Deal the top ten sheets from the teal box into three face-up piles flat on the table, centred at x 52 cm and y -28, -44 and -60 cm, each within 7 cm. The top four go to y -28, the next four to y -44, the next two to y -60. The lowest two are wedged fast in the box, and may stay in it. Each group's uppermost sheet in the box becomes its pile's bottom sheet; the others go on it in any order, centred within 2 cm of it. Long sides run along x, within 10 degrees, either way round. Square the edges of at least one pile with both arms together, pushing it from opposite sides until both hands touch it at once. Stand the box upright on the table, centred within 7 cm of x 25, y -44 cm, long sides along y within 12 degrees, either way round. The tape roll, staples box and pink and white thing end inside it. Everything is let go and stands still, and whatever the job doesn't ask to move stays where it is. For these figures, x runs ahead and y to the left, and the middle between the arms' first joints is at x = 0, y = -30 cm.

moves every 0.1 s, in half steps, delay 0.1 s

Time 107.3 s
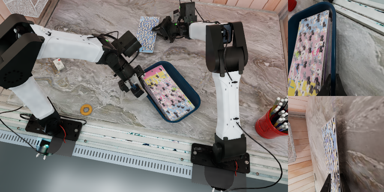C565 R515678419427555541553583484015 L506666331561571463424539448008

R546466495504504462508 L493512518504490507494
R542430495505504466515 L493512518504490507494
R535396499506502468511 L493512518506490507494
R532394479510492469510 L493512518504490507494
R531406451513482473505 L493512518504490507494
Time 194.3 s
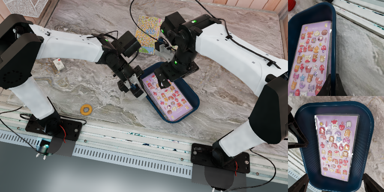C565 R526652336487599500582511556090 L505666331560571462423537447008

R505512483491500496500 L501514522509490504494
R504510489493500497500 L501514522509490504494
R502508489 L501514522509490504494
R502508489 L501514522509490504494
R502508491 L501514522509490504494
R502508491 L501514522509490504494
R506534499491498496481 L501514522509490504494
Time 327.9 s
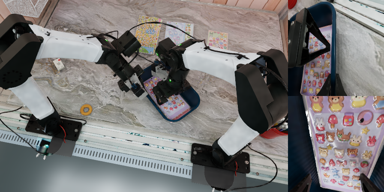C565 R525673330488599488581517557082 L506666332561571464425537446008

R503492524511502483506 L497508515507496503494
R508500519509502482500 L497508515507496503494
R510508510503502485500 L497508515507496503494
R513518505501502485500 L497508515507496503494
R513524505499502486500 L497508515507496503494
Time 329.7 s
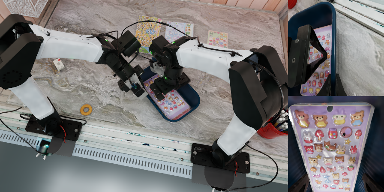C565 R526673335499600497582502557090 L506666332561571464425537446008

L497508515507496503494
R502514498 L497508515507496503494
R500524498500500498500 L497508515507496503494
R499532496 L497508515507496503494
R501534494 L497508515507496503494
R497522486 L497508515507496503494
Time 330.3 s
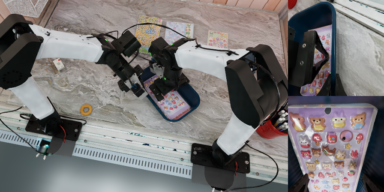C565 R525676336500600497582502557090 L506666332561571464425537446008

R494512481498498502500 L497508515507496503494
R495508468497498505496 L497508515507496503494
R495506458495498507500 L497508515507496503494
R498506460493498506500 L497508515507496503494
R503506456491498504500 L497508515507496503494
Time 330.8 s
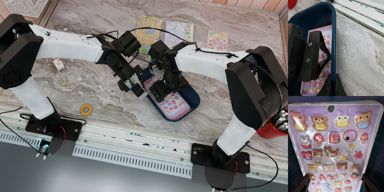C565 R525677335498600500582502557086 L506666332561571464425537446008

R507506454488498502500 L497508515507496503494
R508504447488498502500 L497508515507496503494
R509504445486498501500 L497508515507496503494
R512506440484498501500 L497508515507496503494
R516506438482498500500 L497508515507496503494
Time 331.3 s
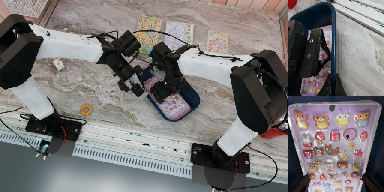C565 R525677335496600504583501556086 L506666332561571464425537446008

R519506433481498498500 L497508515507496503494
R517506433479496498500 L497508515507496503494
R516506438479496498500 L497508515507496503494
R513506442479496498500 L497508515507494503494
R511506443479496498500 L497508515507494503494
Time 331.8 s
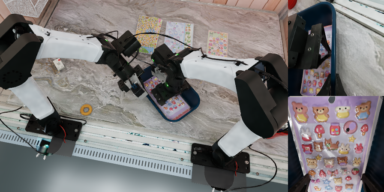C565 R526677333495600505583501556086 L506666331561571464424537446008

R511506445479496498500 L497508515507494503494
R511506445479496498500 L497508515507494503494
R511506445479496498500 L497508515507494503494
R511506445479496498500 L497508515507494503494
R511506445479496498500 L497508515507494503494
R509506447479496498500 L497508515507494503494
R509506447479496498500 L497508515507494503494
R509506447479496498500 L497508515507494503494
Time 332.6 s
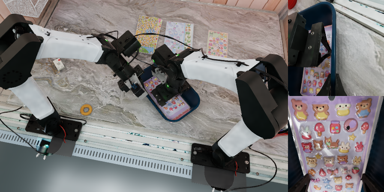C565 R526677333495600505583501556086 L506666331561571464424537446008

R512506440479496498500 L497508515507494503494
R515508434479496498500 L497508515507494503494
R516508431479496498500 L497508515507494503494
R518508431477496499495 L497508515507494503494
R518508431477498499495 L497508517507494503494
R518510431477498499500 L497508517507494505494
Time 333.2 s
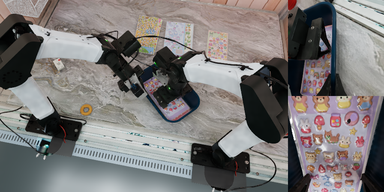C565 R527677330495600505583501556084 L506666331560571463424537447008

R518510427475498499500 L500508518507492505494
R515510434475496499500 L500508518507492505494
R512510438477496499500 L500508520507492505494
R510510441477496499500 L500508520507492505494
R509510443477496499500 L500508520507492505494
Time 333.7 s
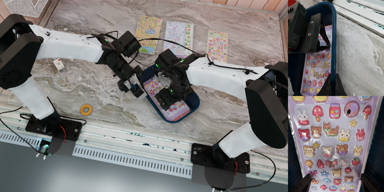C565 R529677328494600505583502556082 L505666331560571463424537447008

R509508443477496499500 L500508520507492505494
R509508445477496499500 L500508520507492505494
R509508445477496499500 L500508520507492505494
R509508445477496499500 L500508520507492505494
R509508445477496499500 L500508520507492505494
R511508455479496496500 L500506520507492505494
R512508461480498492500 L500508520507492505494
R514508469482498490500 L500508520507492505494
R515508472483498489500 L500508520507492505494
R514508479485498489504 L500508520507492505494
R513508485489498488500 L500508520507492505494
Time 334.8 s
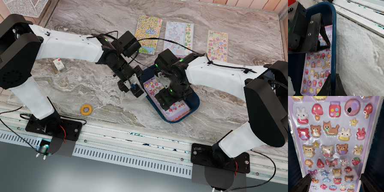C565 R529677328496600503583502556083 L505666331560571463424537447008

R513508491491498487500 L500508520507492505494
R511508496494498489500 L500508520507492505494
R511508496494498491500 L500506520507492505494
R511508496496498491500 L500508520507492505494
R511508496496498493500 L500508520507492505494
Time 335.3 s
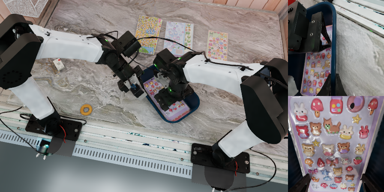C565 R529677327498600500582502556086 L505666331560571463424537447008

R511508496496498493500 L500508520507492505494
R511508496496498493500 L500506520507492505494
R511508496496498493500 L500508520507492505494
R511508496496498493500 L500508520507492505494
R511508496496498493500 L500508520507492505494
R511508496498498492500 L500508520507492505494
R511508496498498492500 L500508520507492505494
R511508496498498492500 L500508520507492505494
R512506498498498492500 L500508520507492505494
R512506498500498490500 L500506520507492505494
R512506498500498490500 L500508520507492505494
R512506498500498490500 L500508520507492505494
R512506498498500492500 L500506520507492505494
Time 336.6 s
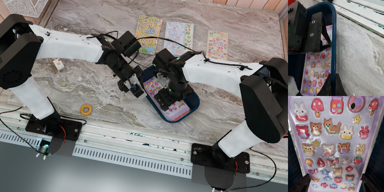C565 R529677327499600500582501557086 L505666331560571463424537447008

R514508497498500492500 L500508520507492505494
R514508497498500492500 L500508520507492505494
R514508497498500492500 L500508520507492505494
R512508498498500492500 L500508520507492505494
R514508497498500492500 L500506520507492505494
R509506492497500495500 L500508520507492505494
R505506487 L500508520507492505494
R503506483495500497500 L500508520507492505494
R500506480494500499500 L500508520507492505494
R497506474492498502500 L500508520507492505494
R496506472492498502500 L500506520507492505494
R496506472492498502500 L500508520507492505494
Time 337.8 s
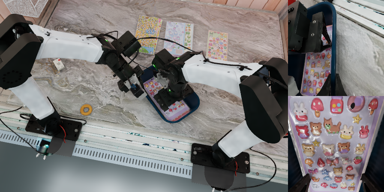C565 R529677327500600501582500557086 L505666331560571463424537447008

R496506472492498502500 L500506520507492505494
R497506474491498504500 L500508520507492505494
R497508474491498504500 L500506520507492505494
R496508472491498504500 L500506520507492505494
R497508474491498504500 L500508520507492505494
R497508474491498504500 L500508520507492505494
R496508472491498504500 L500508520507492505494
R495506466489498504500 L500508520507492505494
R496506460487498507500 L500508520507492505494
R495506458487498507500 L500506520507492505494
R496506452486498509500 L500508520507492505494
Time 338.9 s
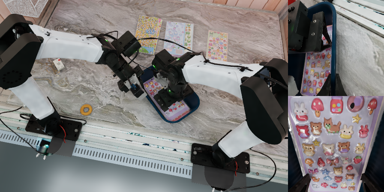C565 R529677327499600502583499556086 L505666331560571463424537447008

R495506446484498510500 L500506520507492505494
R496506442482498510500 L500508520507492505494
R496506442479496506500 L500506520507492503494
R496506442477496507500 L500506520507492505494
R496506442476496505500 L500508520507492505494
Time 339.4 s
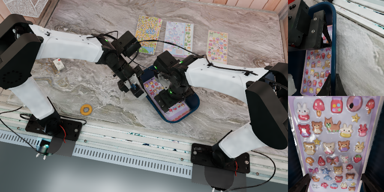C565 R529677327497600505583500556086 L505666331560571463424537447008

R496506442476496505500 L500506520507492505494
R496506442476496505500 L500508520507492505494
R496506442476496505500 L500508520507492505494
R496506442476496505500 L500508520507492505494
R496506442476496505500 L500508520507492505494
R496506442476496505500 L500508520507492505494
R506510452480496500500 L500508520507492505494
R517514462485498495500 L500508520507492505494
R528516470488498490500 L500508520507492505494
R538518474491498486500 L500508520507492505494
R538518476490498484500 L500508520507492505494
R545518479492498483500 L500506520507492505494
R549518480494498481500 L500508520507492505494
R554520483494496479500 L500508520507492505494
R556520484496496478500 L500506520507492505494
R562520483495498476495 L500508520507492505494
R567520480497498474495 L500508520507492505494
R571520479496498472500 L500508520507492505494
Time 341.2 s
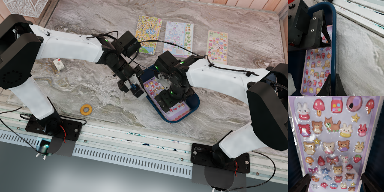C565 R530677327496600506582500557082 L505666331560571463424537447008

R567520480496498472500 L500508520507492505494
R565520480494498473500 L500506520507492505494
R565520480494498473500 L500508520507492505494
R563520481494500473500 L500506520507492505494
R563520481494500473500 L500506520507492505494
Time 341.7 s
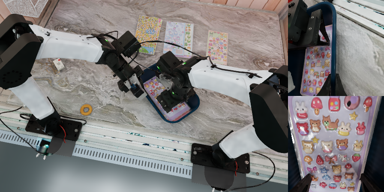C565 R530677327496600506582500557082 L505666331560571463424537447008

R561520481494500473500 L500508520507492505494
R561520481494500473500 L500508520507492505494
R561520481494500473500 L500506520507492505494
R565520476494500473500 L500508520507492505494
R567520470494500473500 L500506520507492503494
R569520467494500473500 L500508520507492505494
R570520465492500473500 L500508520507492505494
R572520461490500473500 L500508520507492505494
R573520458488500474500 L500508520507492505494
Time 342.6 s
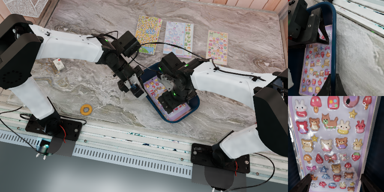C565 R532676326495600508582500557082 L505666331560571463424537447008

R570520461488498472500 L500508520507492505494
R564520464488498472500 L500508520507492505494
R561520467488498474500 L500506520507492505494
R561520467488498474500 L500508520507492505494
R561520467488498474500 L500508520507492505494
R561520467488498474500 L500506520507492503494
R561520467488498474500 L500508520507492505494
R561520467488498474500 L500508520507492505494
R541516479485498479500 L500506520507492505494
R519512492482498481500 L500506520507492505494
R512498498481496486500 L500508520507492505494
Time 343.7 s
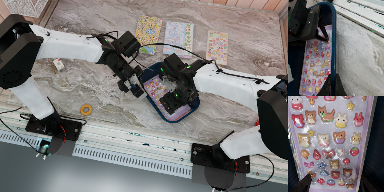C565 R533676325497600506582499557082 L505666331560571463424537447008

R505486503484498491500 L500508520507492505494
R492480522490498500506 L500508520507492505494
R479476537491498506506 L500508520507492505494
R476478542498500509500 L498508519507492503494
R474486540500500508500 L497508517507494503494
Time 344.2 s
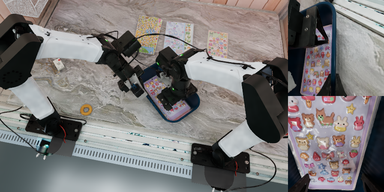C565 R531675329500600497582501557087 L506666331560571464424537446008

R476492533 L497508517507494503494
R475494538 L497508515507494503494
R480494533503498505500 L497508515507494503494
R487498525503500505500 L497508517507494503494
R491502518503500505500 L497508515507496503494
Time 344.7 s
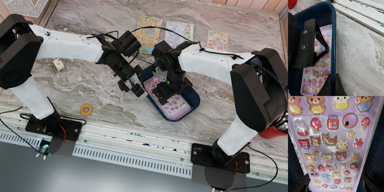C565 R528676332500600495582503557087 L506666332561571464425537446008

R493506518505500505500 L497508515507496503494
R493510518505500505500 L497508515507496503494
R493512518506500507500 L497508515507496503494
R495518515505500505500 L497508513505496503494
R497514513505500505500 L497506515507496503494
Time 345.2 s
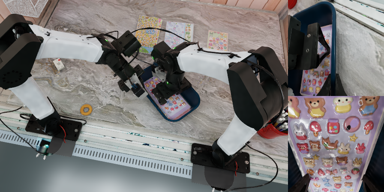C565 R528677332500600495582503557087 L506666332561571464425537446008

R498512511 L497508515507496503494
R498512511 L497508515507496503494
R498512511 L497508515505496503494
R498510511 L497508513505496503494
R498510511 L497508513507496503494
R498510511 L497508515507496503494
R498512511 L497508513505496503494
R498512511 L497508513507496503494
R502510508 L497508513505496503494
R503510505 L497508515505496503494
R503510505506500499495 L497508515507496503494
R503510504505500497495 L497508513507496503494
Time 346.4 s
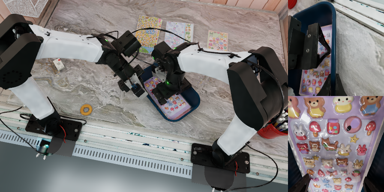C565 R527677332498600494582504557086 L506666332561571464425537446008

R505508503509500492500 L497508513505496503494
R507506505512500487500 L497508515507496503494
R507506505515500483500 L497506515507496503494
R509504504516500480500 L497508513507496503494
R509506506513502485500 L497508513507496503494
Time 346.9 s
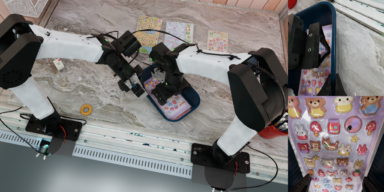C565 R527677332502600498582499558084 L506666332561571464425537446008

R509510506510502488500 L497508515507496503494
R509512506507502493500 L497508515505496503494
R509512506507502493500 L497508515507496503494
R509512506505502493500 L497506515507496503494
R509512506505502493500 L497508515507496503494
R509512506505502493500 L497508515507496503494
R509512506505502493500 L497508513507496503494
R505512497504502497500 L497508513505496503494
R501512487502502500500 L497508515505496503494
R498512478500502502500 L497508515507496503494
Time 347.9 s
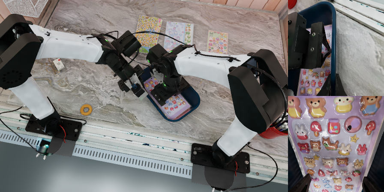C565 R527676332505600502581495558084 L506666332561571464425537446008

R494512469497502505500 L497508513507496503494
R493512467493502506500 L497508513505496503494
R490512463489502508500 L497508515507496503494
R489502468484502511495 L497508515507496503494
R487492468481500516495 L497508515507496503494
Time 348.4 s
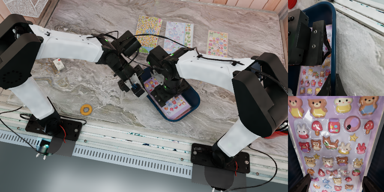C565 R527676332504600505582494557083 L506666332561571464425537446008

R485484468476500521493 L497506515507496503494
R483474469473500526495 L497508515505496503494
R479464470473498526491 L497506515507496503494
R478458472475498526493 L497508515507496503494
R476464470478498523500 L497508515505496503494
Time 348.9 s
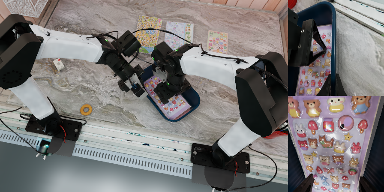C565 R528674332499600499583501556070 L506666332561571464425537446008

R474472471482496522500 L497508515505496503494
R474476473486498519500 L497506515507496503494
R474478473486498519500 L497508515507496503494
R474480473486498519500 L497508515505496503494
R474480473486498519500 L497506515505496503494
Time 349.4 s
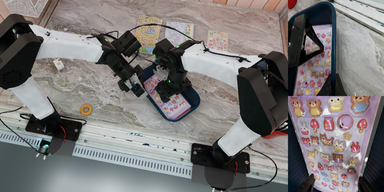C565 R528673332498600497582504557070 L506666332561571464425537446008

R474480475488498519500 L497508515507496503494
R474480475488498519500 L497506515507496503494
R474480475488500519500 L497508515505496503494
R474480475488500519500 L497508515505496503494
R474480475488500519500 L497508515507496503494
R474480475488498519500 L497508515507496503494
R474480475488498519500 L497506515507496503494
R474482475487498517500 L497508515505496503494
R475484477487500517500 L497508515505496503494
R475484477487500517500 L497508515505494503494
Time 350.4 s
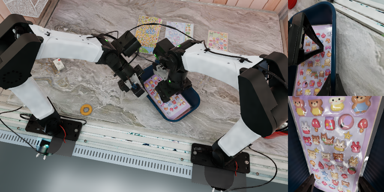C565 R528672331497600496582504557070 L506666332561571464425537446008

R477486476487500517500 L497508515505494503494
R477486476489498517500 L497506515505494503494
R475476479490500520493 L497508515505494503494
R476468481493500524493 L497508515505494503494
R471458479495500534488 L497508515505494503494
R466452474497500544491 L497508515505494503494
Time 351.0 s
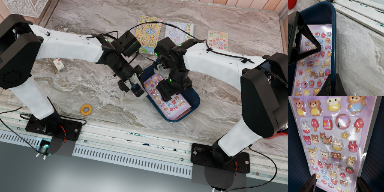C565 R528670332495600497583506556061 L506666331561571464424537446008

R462452473495502554487 L497508515505494503494
R457458472494502558491 L497508515505494503494
R456466474491502563487 L497506515505494503494
R454472477489502566491 L497506515505494503494
R464472501494506562489 L497508515505494503494
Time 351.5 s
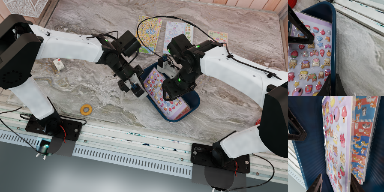C565 R525664325467594492580533551040 L506666331561571464424537446008

R468470525503510563493 L497508515505494503494
R472474534508510560490 L497508515507494503494
R477478537511508555494 L497508515507494503494
R479478537513506544500 L497508515507496503494
R481478537512502536492 L497508513505496503494
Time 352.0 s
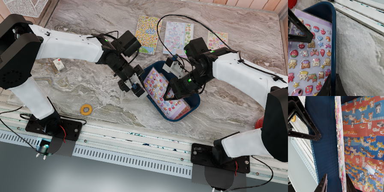C565 R523663327440579492571558539028 L506666332561571465425537446008

R485482536507500533492 L497508513505496503494
R490488531507498525500 L497508513507496503494
R493492526508498517500 L497508513507496503494
R492490522513496512500 L497508513505496503494
R493490524514498509500 L497508513505496503494
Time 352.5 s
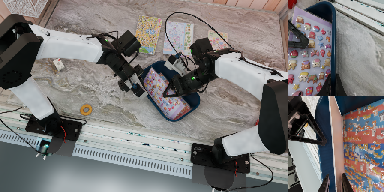C565 R521662328431572490564567537021 L506666332561571465425537446008

R495492524514498507500 L497508513507496503494
R497492523511500506500 L497508513505496503494
R497492523511500506500 L497508513505496503494
R497494523511500506500 L497508513507496503494
R497494523511500506500 L497508513505496503494
R497494523511500506500 L497508513505496503494
R499494523511500506500 L497508513507496503494
R499494523511500506500 L497508513505496503494
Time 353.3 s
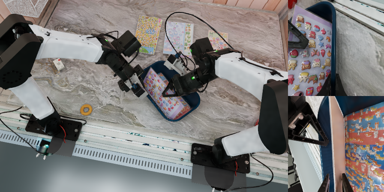C565 R521661329430571491563567538021 L506666332561571465425537446008

R498494521511500504500 L497508513505496503494
R497494517509500504500 L497508513507496503494
R497494517509500502500 L497508513505496503494
R499496515509500502500 L497508513505496503494
R499496515509500502500 L497508513507496503494
R499496515509500502500 L497506513505496503494
R499496515509500502500 L497508513505496503494
R499496515507500503500 L497508513505496503494
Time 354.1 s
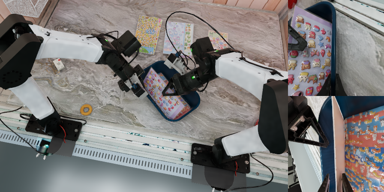C565 R521661330430571492563567539021 L506666332561571465425537446008

R499496513507500503500 L497508513505496503494
R500496510 L497508513505496503494
R500496508 L497508513505496503494
R499496506 L497508513507496503494
R499498506 L497508513505496503494
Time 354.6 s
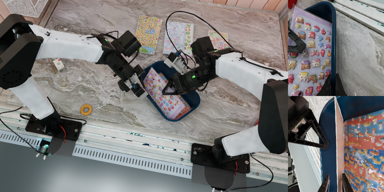C565 R521661330429570493563567540021 L506666332561571465425537446008

R504504509504500499488 L497508513505496503494
R511510512506500499488 L497508513505496503494
R513512512505500497485 L497508513507496503494
R513512512504500497491 L497508513505496503494
R507498503 L497508513505496503494
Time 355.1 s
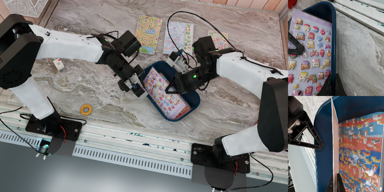C565 R524663333432573497565562543001 L506666332561571465425537446008

R503482493495498505500 L497508513505496503494
R507468494495498505500 L497508513505496503494
R510454500495498505500 L497508513505496503494
R509460502 L497508513505496503494
R504472499 L497508513505496503494
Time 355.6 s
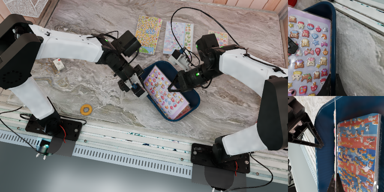C565 R525659334431572496564564542001 L506666332561571465425537446008

R503486493 L497508513505496503494
R501490494 L497508513505496503494
R500490498 L497508513505496503494
R500490500 L497508513505496503494
R500490502 L497508513505496503494
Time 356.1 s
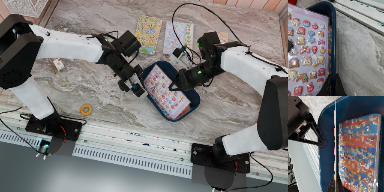C565 R526658333430572494563565542001 L506666332561571465425537446008

R500490502 L497508513505496503494
R500490502 L497508513505496503494
R500490502 L497508513505496503494
R500490502 L497508513507496503494
R498490502 L497508513505496503494
R498490502 L497506513505496503494
R500494502 L497508513505496503494
R500494502 L497508513505496503494
R500496502 L497508513505496503494
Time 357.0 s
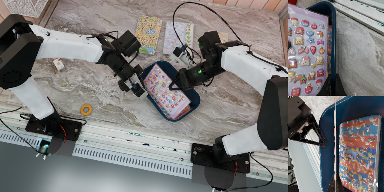C565 R526658333430571494563565542001 L506666332561571465425537446008

R498496502 L497508513505496503494
R498496500 L497508513505496503494
R498496500 L497508513505496503494
R500496500 L497506513507496503494
R500496500 L497508513505496503494
R500496500 L497508513505496503494
R498496500 L497508513505496503494
R498496502 L497508513505496503494
R500496502 L497508513505496503494
R503472505500500502499 L497508513505496503494
R507448513499500504499 L497508513505496503494
R510428518498500509499 L497508513505496503494
R511426516494500509499 L497508513505496503494
R518438510484498513499 L497508513505496503494
